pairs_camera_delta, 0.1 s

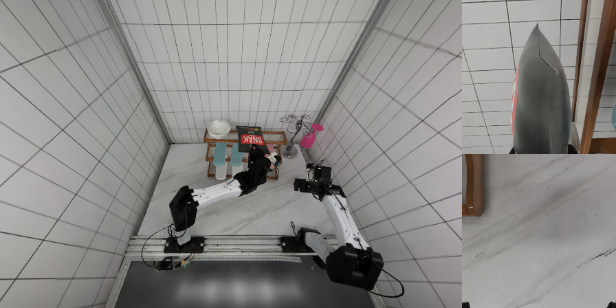R 408 173 806, 7 11 99, 99 8 -8, 91. L 113 -30 717, -3 -75 67, -3 67 74, 27. Camera 889, 0 -65 -76

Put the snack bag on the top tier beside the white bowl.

R: position x=+0 y=+0 z=+0 rotation rx=+0.0 ry=+0.0 rz=-0.1 grip=+1 | L: position x=-2 y=-35 z=+19 rotation rx=+0.8 ry=+2.1 rz=-0.6 grip=-2
